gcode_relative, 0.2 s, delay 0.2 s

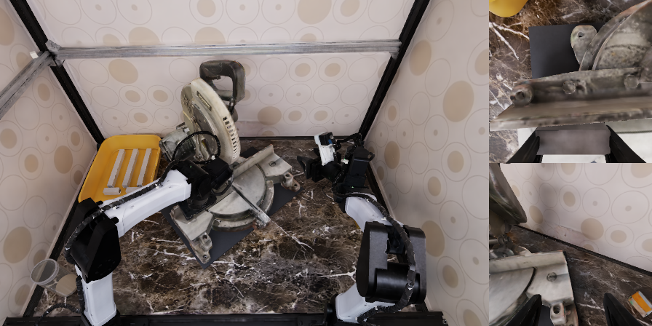R 456 -273 218, 84 48 -26, 49 -87 -1, 61. L 327 93 129, 30 23 -92, 60 -80 0, 58. Camera -129 -65 882, 64 0 -77, -1 -100 -1

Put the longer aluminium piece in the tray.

T1 G91 G1 X0.0 Y0.0 Z0.0 A0.0 B0.0 C0.0 S62.1
T2 G91 G1 X6.7 Y28.6 Z4.6 A0.1 B-0.2 C-3.4 S16.4
